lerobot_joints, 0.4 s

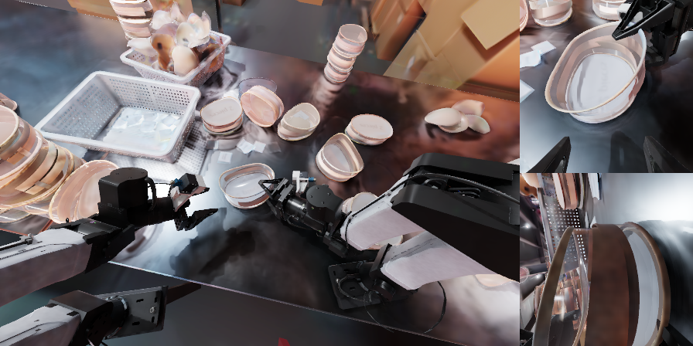R joints 42 104 10 73 -4 89, 256 -65 51, 65 67 -36, -26 -24 -93, 76. L joints -22 78 18 21 41 27, 232 97 76, 30 -82 -48, -94 -35 1, 66. Camera 59 10 530, 47 -12 -87, -12 -99 7
{"right_j1.pos": 41.9, "right_j2.pos": 104.2, "right_j3.pos": 10.1, "right_j4.pos": 73.1, "right_j5.pos": -3.9, "right_j6.pos": 89.3, "right_grip.pos": 81, "left_j1.pos": -21.9, "left_j2.pos": 78.3, "left_j3.pos": 17.6, "left_j4.pos": 21.2, "left_j5.pos": 40.5, "left_j6.pos": 27.2, "left_grip.pos": 69}

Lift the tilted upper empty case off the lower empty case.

{"right_j1.pos": 41.9, "right_j2.pos": 104.1, "right_j3.pos": 10.1, "right_j4.pos": 73.4, "right_j5.pos": -5.0, "right_j6.pos": 89.2, "right_grip.pos": 76, "left_j1.pos": -21.9, "left_j2.pos": 78.3, "left_j3.pos": 17.6, "left_j4.pos": 21.2, "left_j5.pos": 40.5, "left_j6.pos": 27.2, "left_grip.pos": 68}
